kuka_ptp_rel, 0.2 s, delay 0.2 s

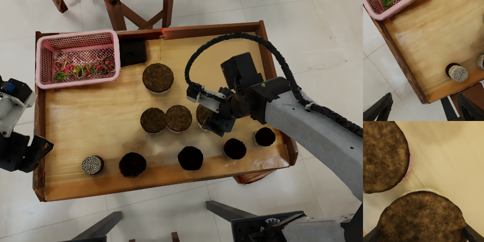R joints 16 102 63 -39 -11 -42, 332 -140 44, 15 25 -96, 86 -52 0, 79. L joints 9 77 66 -65 10 33, 272 284 162, 26 -12 -96, -42 -91 0, 88. Camera 159 21 636, 26 -12 -96, -10 -99 10

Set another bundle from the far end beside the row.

R: PTP_REL {A1 0.01, A2 0.03, A3 -0.38, A4 0.59, A5 -0.20, A6 -0.12}
R: GRIP(59.4)
L: PTP_REL {A1 0.47, A2 -0.14, A3 -0.12, A4 0.07, A5 0.22, A6 0.35}
L: GRIP(88.7)
